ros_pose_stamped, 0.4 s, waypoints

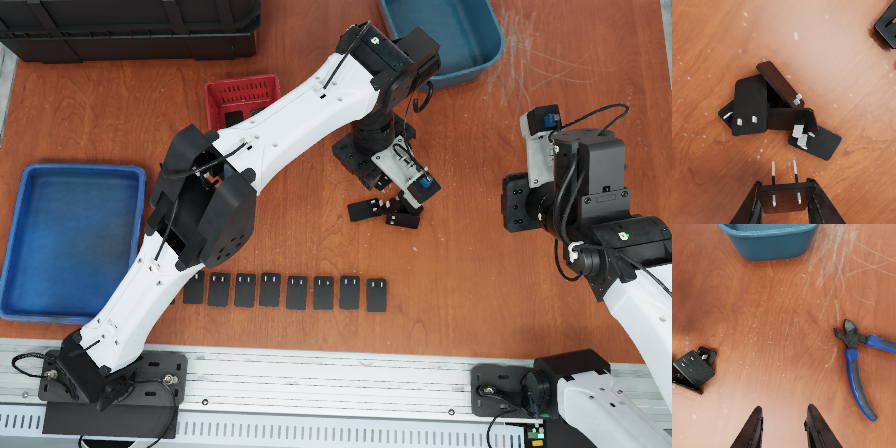R 273 -245 131, 56 12 -82, 20 -98 0, 31. L 301 -58 58, -23 -15 -96, -67 74 5, 28. Camera 8 4 855, 26 -1 -96, 4 -100 2
right_pose: {position: {x: 0.2726, y: -0.2447, z: 0.1310}, orientation: {x: -0.949, y: -0.095, z: -0.300, w: 0.031}}
right_gripper: {position: 0.0310}
left_pose: {position: {x: 0.3006, y: -0.0583, z: 0.0583}, orientation: {x: 0.361, y: -0.922, z: 0.028, w: 0.136}}
left_gripper: {position: 0.0284}

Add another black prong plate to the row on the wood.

right_pose: {position: {x: 0.2727, y: -0.2447, z: 0.1311}, orientation: {x: -0.948, y: -0.096, z: -0.301, w: 0.031}}
right_gripper: {position: 0.0298}
left_pose: {position: {x: 0.2967, y: -0.0540, z: 0.0714}, orientation: {x: 0.362, y: -0.922, z: 0.019, w: 0.137}}
left_gripper: {position: 0.0222}
